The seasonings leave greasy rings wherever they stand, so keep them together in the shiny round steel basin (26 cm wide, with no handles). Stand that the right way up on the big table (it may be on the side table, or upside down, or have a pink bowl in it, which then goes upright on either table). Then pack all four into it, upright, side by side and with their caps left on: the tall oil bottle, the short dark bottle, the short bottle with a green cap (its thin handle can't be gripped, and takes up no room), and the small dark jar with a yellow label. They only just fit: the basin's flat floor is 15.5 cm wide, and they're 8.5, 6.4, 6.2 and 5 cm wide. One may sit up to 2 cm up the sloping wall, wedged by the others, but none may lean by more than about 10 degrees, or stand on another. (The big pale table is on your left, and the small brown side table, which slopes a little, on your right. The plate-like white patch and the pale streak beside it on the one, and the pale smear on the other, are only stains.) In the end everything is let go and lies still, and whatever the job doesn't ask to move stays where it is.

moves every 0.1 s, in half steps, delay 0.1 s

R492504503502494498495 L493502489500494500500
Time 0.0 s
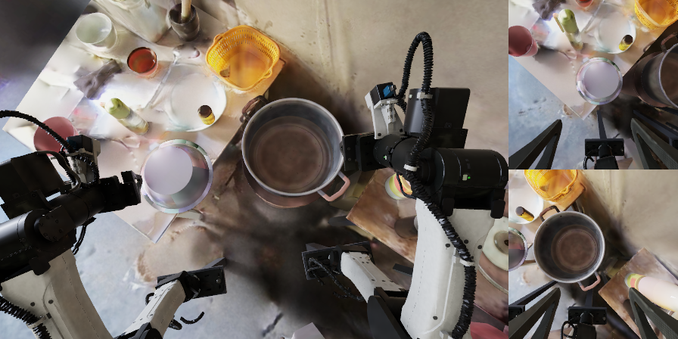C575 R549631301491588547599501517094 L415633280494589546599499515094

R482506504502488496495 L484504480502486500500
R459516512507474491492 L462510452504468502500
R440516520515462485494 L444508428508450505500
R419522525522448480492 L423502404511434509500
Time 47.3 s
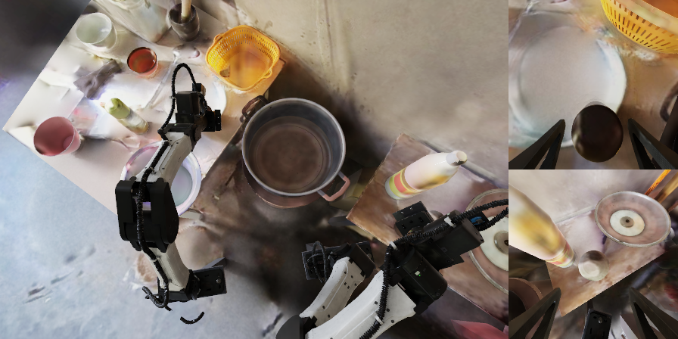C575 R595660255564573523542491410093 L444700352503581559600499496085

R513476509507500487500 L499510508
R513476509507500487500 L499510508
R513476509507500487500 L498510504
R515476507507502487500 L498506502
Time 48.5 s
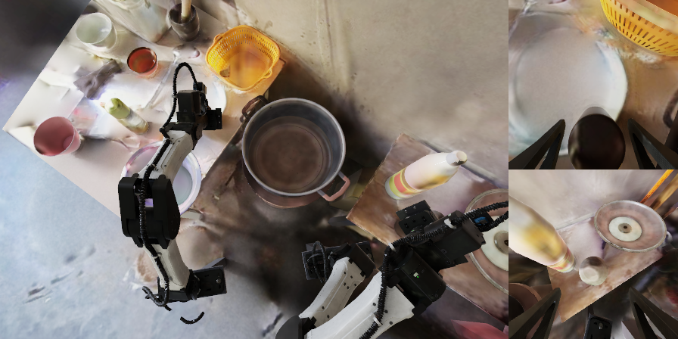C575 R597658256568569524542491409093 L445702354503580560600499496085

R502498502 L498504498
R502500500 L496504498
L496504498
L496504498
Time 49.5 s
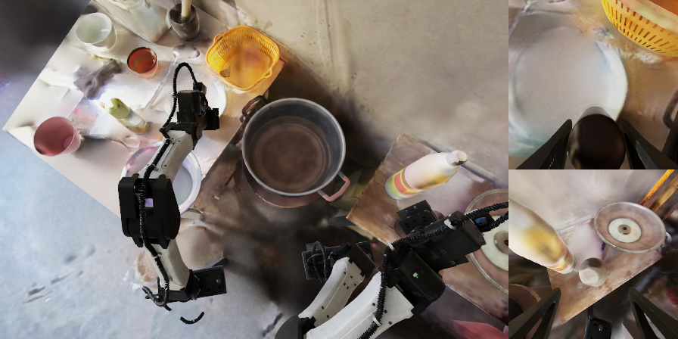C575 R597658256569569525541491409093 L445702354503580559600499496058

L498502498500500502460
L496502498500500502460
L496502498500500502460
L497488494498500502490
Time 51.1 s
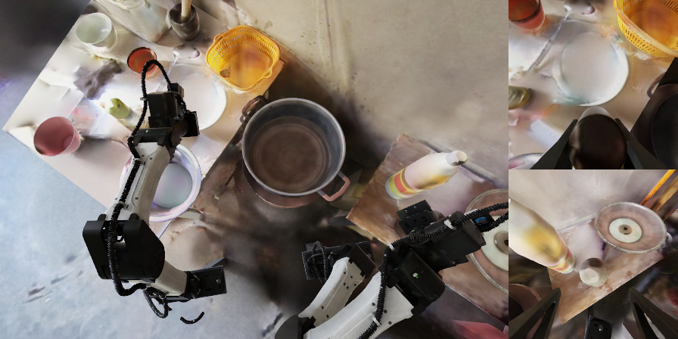C575 R597658257568569525542491410093 L435681338499583556600498505049

L436422388500480504490
L445446398498482504490
L445480398498480504490
L441496398500478504490
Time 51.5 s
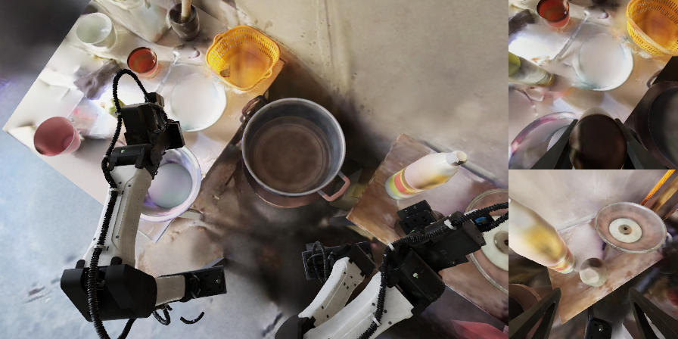C575 R597658257568569525542491410093 L427670325495581558599497513049

L444498408501478506490
L443492420507478507490
L444494428513478507490
L443502426513478507490
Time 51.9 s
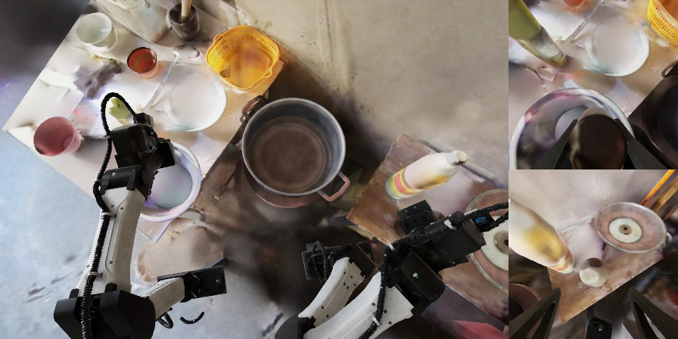C575 R597658257568569525542491410093 L420674312490583555598498522049

L444514430511480507490
L449520441511484509490
L462512460511488509490
L472522481509494507490
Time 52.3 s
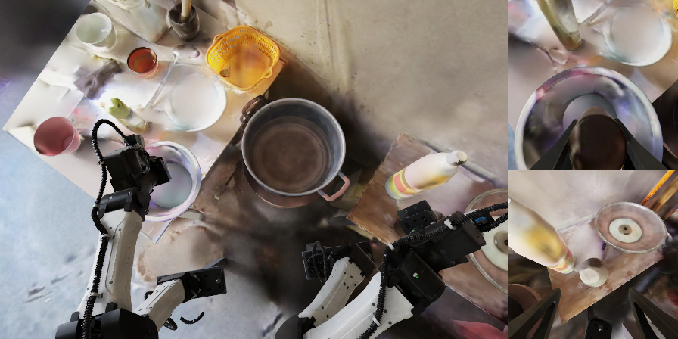C575 R597658257568569525542491410093 L413680301485583553595498531049

L476524500509498507490
L478532504509498507490
L482528502505500507490
L486528505503502506490
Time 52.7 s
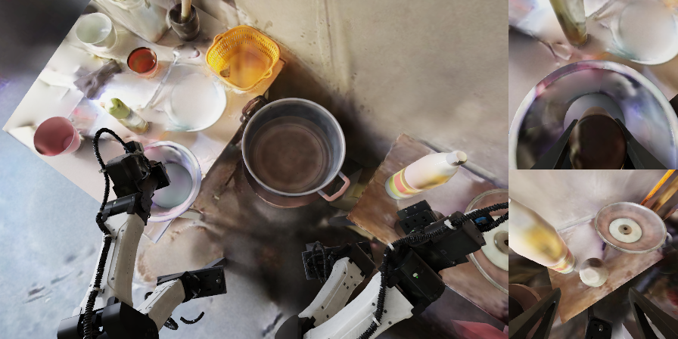C575 R597658257568569525542491410093 L411686300483582554594498533049

L487522509505502507490
L489522509505502507490
L489524505503502506490
L492518503504502504490
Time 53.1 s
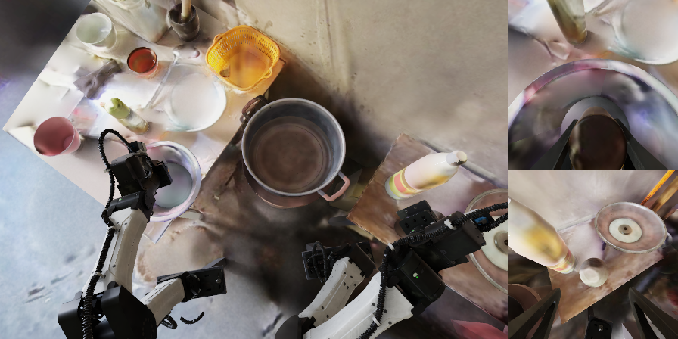C575 R597658257568569525542491410093 L410690302483582555594498533049

L492514503504502504490
L494512503504504504490
L496514504502504504490
L498514504502504504490
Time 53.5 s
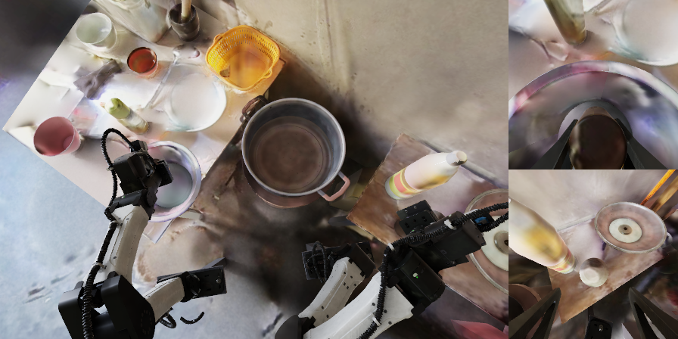C575 R597658257568569525542491410093 L409692304482582555594498533049

L498508500502504504490
L498502498504504504490
L496498496504502504490
L497498494
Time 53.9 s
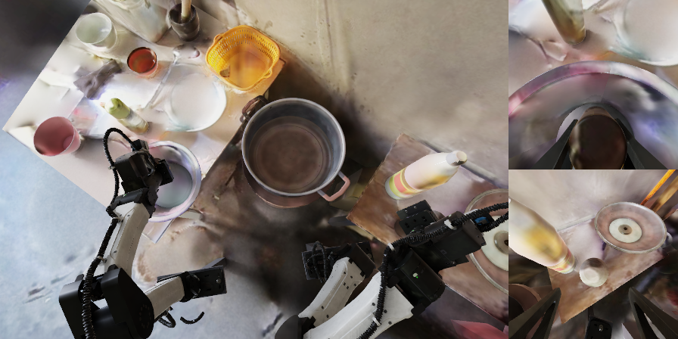C575 R597658257568569525542491410093 L409694305482581555594498533049

L499500492
L497502492
L497502492
L497502490
L499502490
L499502490
L497502490
L497502490
L497502490
L499502490
L499502490
L497502490
L497502490
L497506490
L497512492
L495524491
L495536493
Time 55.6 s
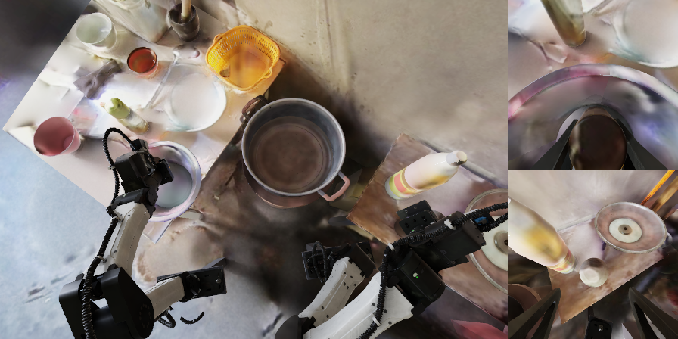C575 R597658257568569525542491410093 L409694305482581556594498533049

L492540497
L490540503
L485526513504504504490
L480518520506504505490
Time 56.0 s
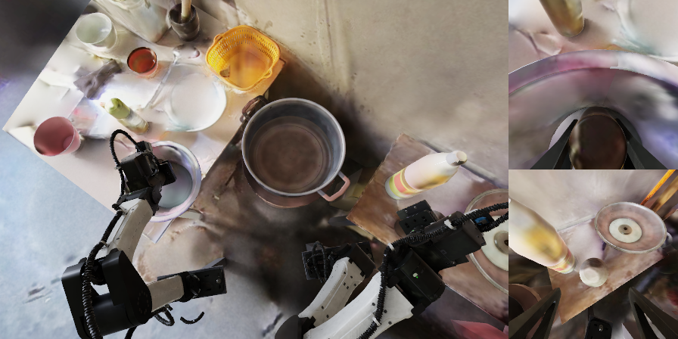C575 R597658257568569525542491410093 L409701306483582555595498533049

L478512522
L480512520
L485512513
L490512501494502499490
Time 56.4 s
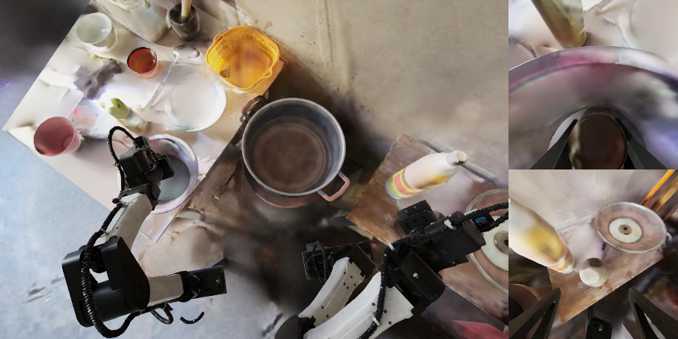C575 R597658257568569525542491410093 L406701312481579558595499532049

L490514497492502499490
L490514497492502499490
L490514499492502499490
L492514495492502499490
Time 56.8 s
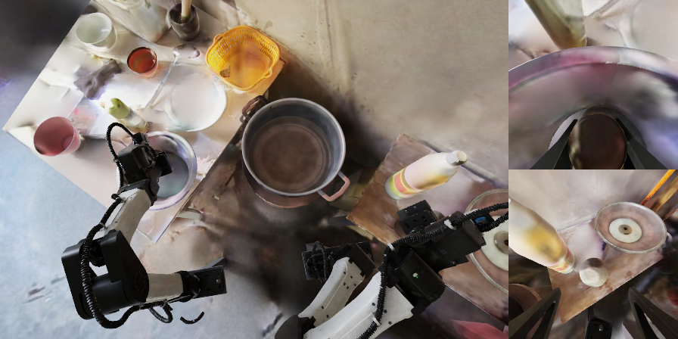C575 R597658257568569525542491410093 L404701314481579559595499532049

L493514493492504499490
L493516491492504499490
L493516487492502499490
L495516486492502499490
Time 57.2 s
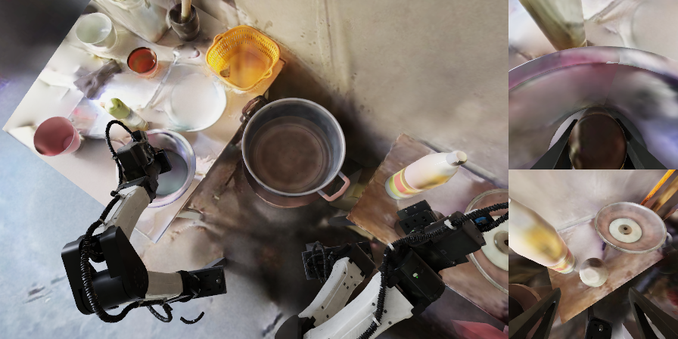C575 R597658257568569525542491410093 L404701316481578559595499532049

L498516484492502499490
L498514484492502499490
L498516484490502499490
L498516484490502499490
L498516484492502499490
L498516482490502499490
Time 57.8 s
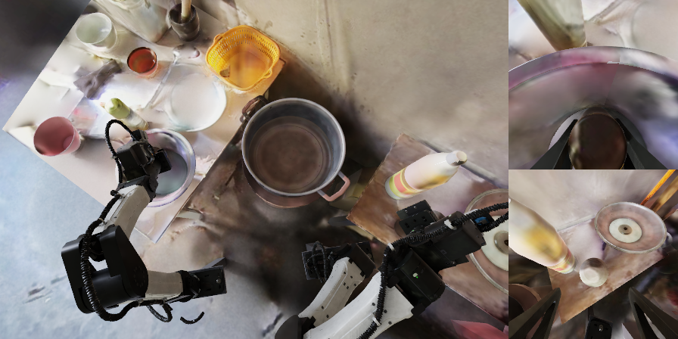C575 R597658257568569525542491410093 L403701317481578559595499532049

L498516482490502499490
L498516482490502499490
L498516482490502499490
L498516480490502499490
L498516480490502499490
L500516480492502499490
L498514482492500499490
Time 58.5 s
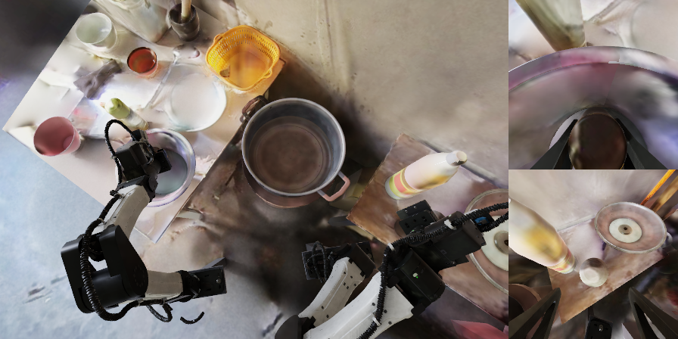C575 R597658257568569525542491410093 L403701317481578560595499531049

L498514482492500499490
L500516482490500499490
L500514482492500499519
L498514482492500499519
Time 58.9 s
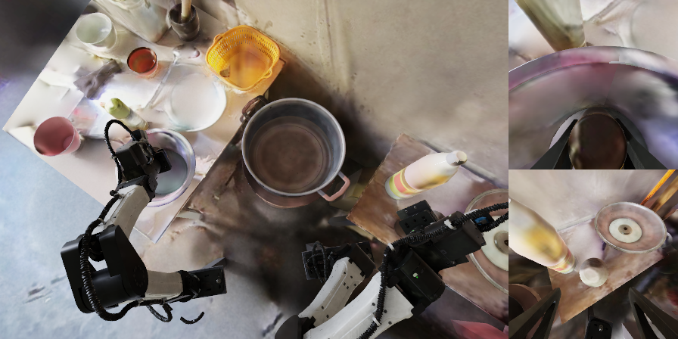C575 R597658257568569525542491410093 L403701317482578560595499531050

L498516482492500499518
L500510484492500499500
L501506486
L501504488
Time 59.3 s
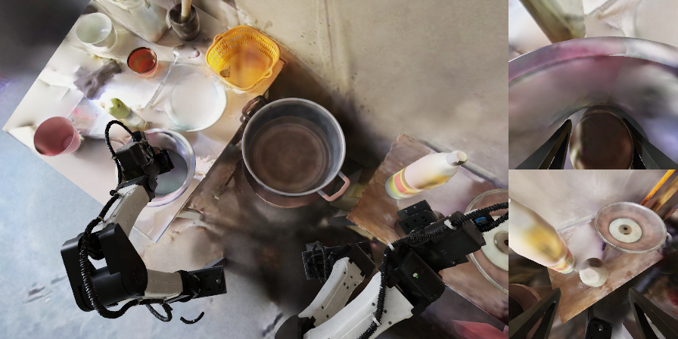C575 R597658257568569525542491410093 L403703316482580558595499531067

L501502490
L501490486
L504480482
L504450474498500500508
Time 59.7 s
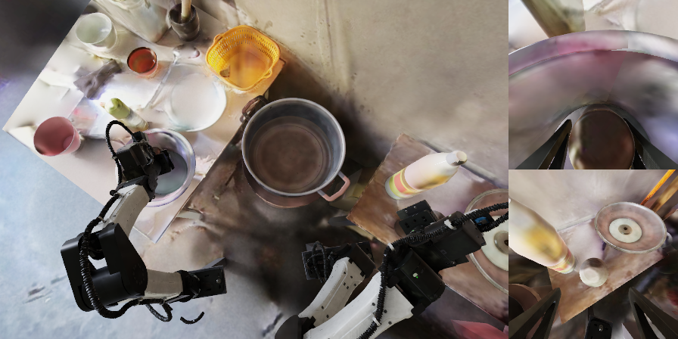C575 R597658257568569525542491410093 L403703315482581556595499531067

L505416468502500502508
L498370478506498503513
L491342489508498505509
L474338516506496503510
